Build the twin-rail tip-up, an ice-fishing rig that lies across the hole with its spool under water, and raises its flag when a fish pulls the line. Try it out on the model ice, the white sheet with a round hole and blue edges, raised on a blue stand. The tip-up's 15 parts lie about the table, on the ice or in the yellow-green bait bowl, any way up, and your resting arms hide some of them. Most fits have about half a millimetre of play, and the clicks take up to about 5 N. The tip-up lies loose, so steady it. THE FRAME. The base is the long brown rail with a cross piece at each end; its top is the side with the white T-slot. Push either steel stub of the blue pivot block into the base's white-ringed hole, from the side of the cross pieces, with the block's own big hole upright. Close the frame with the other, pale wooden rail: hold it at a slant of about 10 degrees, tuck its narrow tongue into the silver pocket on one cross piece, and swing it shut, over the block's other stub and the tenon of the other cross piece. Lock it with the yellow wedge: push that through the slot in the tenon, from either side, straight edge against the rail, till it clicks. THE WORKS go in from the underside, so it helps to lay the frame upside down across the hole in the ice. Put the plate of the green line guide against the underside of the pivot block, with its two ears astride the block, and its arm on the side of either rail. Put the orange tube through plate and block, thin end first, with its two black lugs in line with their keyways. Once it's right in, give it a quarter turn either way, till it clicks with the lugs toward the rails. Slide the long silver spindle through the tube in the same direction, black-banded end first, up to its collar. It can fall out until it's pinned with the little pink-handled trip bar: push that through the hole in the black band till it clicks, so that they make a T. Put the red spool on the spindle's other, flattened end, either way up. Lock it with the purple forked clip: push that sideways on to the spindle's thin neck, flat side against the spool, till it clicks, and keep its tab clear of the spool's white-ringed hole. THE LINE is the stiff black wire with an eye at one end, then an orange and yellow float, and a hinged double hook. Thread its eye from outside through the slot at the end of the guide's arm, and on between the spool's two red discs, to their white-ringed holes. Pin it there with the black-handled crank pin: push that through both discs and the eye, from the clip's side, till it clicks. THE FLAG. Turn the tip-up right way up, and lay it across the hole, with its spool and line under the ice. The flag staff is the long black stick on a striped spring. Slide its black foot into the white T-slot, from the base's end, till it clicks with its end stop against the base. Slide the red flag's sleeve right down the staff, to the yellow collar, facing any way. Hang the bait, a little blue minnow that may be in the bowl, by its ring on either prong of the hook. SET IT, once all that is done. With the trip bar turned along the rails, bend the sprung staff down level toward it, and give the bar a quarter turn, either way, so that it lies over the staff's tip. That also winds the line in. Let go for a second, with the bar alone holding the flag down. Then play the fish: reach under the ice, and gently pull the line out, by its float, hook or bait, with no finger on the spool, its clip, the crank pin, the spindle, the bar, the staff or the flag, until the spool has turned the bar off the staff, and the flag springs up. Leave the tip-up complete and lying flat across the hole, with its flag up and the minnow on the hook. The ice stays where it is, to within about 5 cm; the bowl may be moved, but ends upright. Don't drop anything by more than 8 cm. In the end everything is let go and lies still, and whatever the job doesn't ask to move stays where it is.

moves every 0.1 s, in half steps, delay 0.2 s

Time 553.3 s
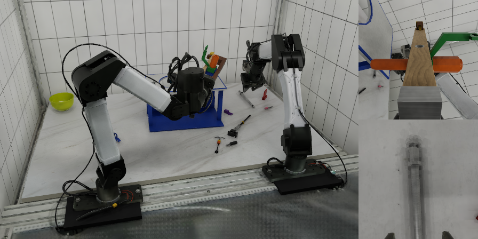C529 R580657605493588547598497519039 L524603512530500596525403493024

R491502531508492508500
R492498527508492508500
R491494523509494506500
R490492518509494506500
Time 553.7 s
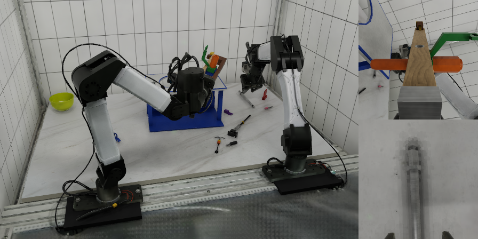C529 R581659607493588546598498520039 L524603512530500596525403493024

R490490518508494508500
R490492518508494508500
R490490518509494506500
R490490518509494506500
R490490518509494506500
R490490518508494508500
R490492518508494508500
R490492516507494506500
R493494515507494506500
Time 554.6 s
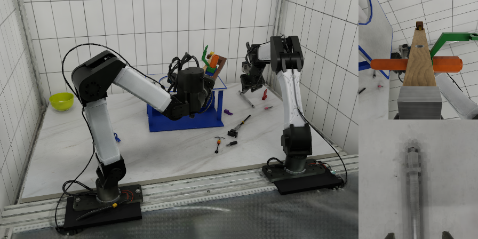C529 R580658608492588547598498521039 L524603512530500596525403493024

R493494515507496506500
R493496513505496505500
R493496511505496505500
R493496511505496505500
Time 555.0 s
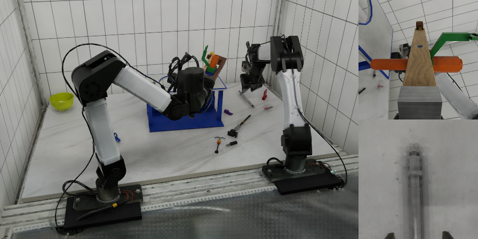C529 R580658608491587548598498521039 L524603512530500596524403493024

R493498511505496505500
R493498511505496505500
R493498511505496505500
R493498511505496505500
R493496511505496505500
R494498509503496505500
R497500505
R497500503
R497498503
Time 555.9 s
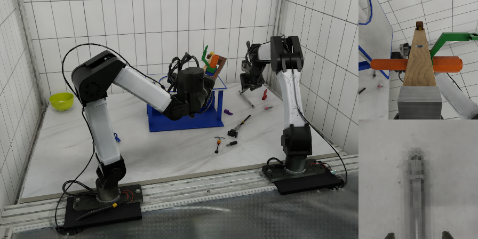C529 R579658609489587549598499522039 L524603512530500596524403493024

R497498503
R497498503
R497514514
R498528520
R497538524
R500534520
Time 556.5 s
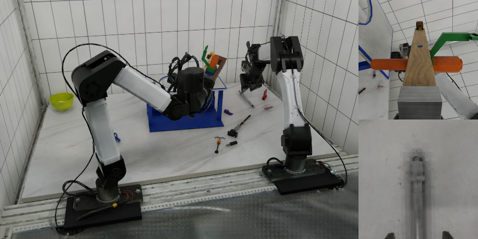C529 R579659610489587549597500522039 L524603512530500596524403493024

R498522518
R498510520
R498506520
R496510518
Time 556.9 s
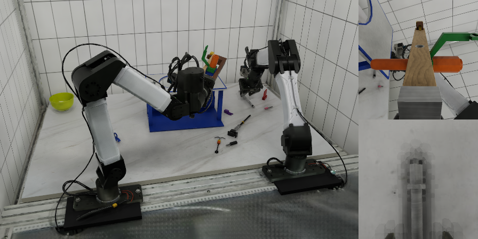C529 R579666612489587548597500523039 L524603512530500596524403493024

R497510512
R496512509
R495512511
R495506511
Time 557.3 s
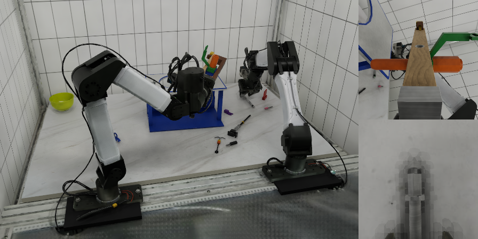C529 R579667614489587548597500523039 L524603512530500596524403493024

R496502507
R497502503
R498502502
R498502502
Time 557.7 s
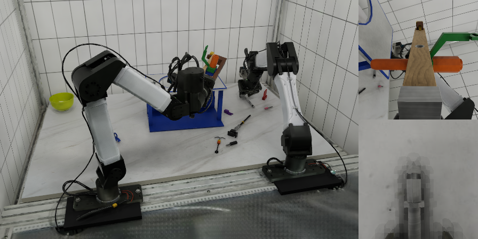C529 R579668615488586549597500523039 L524603512530500596524403493024

R498502502
R498502502
R498502502
R498502502
R498502502
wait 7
R500502498500500500461
R502502498500500500461
R502502498500500500484
R505502497498502498492
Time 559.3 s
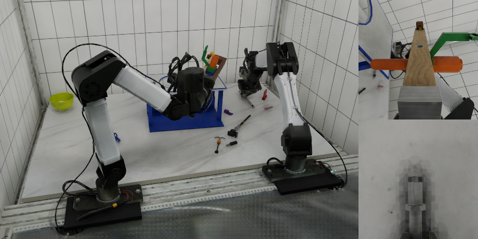C529 R578668616488586550597501523009 L524603512530500596524403493024

R505502497498502498492
R505502497498502498492
R505502497
R505502497
R505502497
R505502497
R505502497
R503502497
R503502497
R503502497
R503502497
R501502496
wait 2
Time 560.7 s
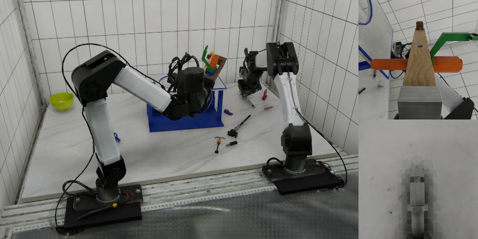C529 R579668616488586550597500523009 L524603512530500596524403493024

hold
R501480494
R503460488
R518446467498492500492
R532432448496486499492
R531434454498488500492
R534436450502482500492
